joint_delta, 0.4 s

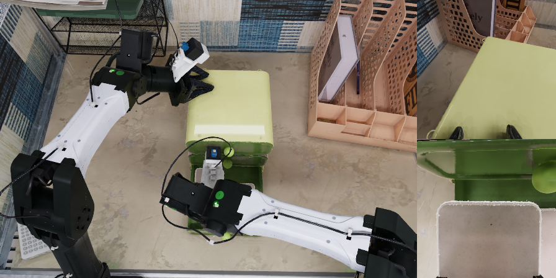R joints 69 108 86 -53 24 67, 217 50 122, 45 7 -89, -1 -100 -8, 59. L joints -14 111 95 -27 50 36, 455 60 239, 26 -86 -43, -96 -30 1, 35. Camera 10 40 858, 43 2 -90, 2 -100 -1

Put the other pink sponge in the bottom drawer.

R494550415633498496494 L501512488467477496501
